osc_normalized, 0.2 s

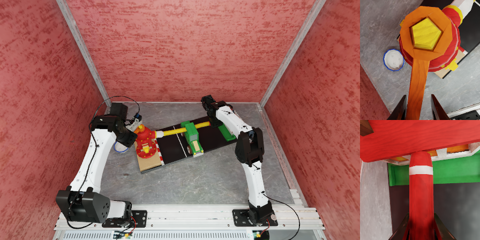R 505 -179 95, 39 -31 -87, -91 -27 -31, 28. L 293 287 225, 34 -2 -94, -48 -87 -15, 32. Camera -119 58 886, 63 -1 -78, -1 -100 1

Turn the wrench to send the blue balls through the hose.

[-0.017, 0.028, -0.008, 0.024, 0.005, 0.015, 1.00, 0.000, 0.000, 0.000, 0.000, 0.000, 0.000, 0.35]
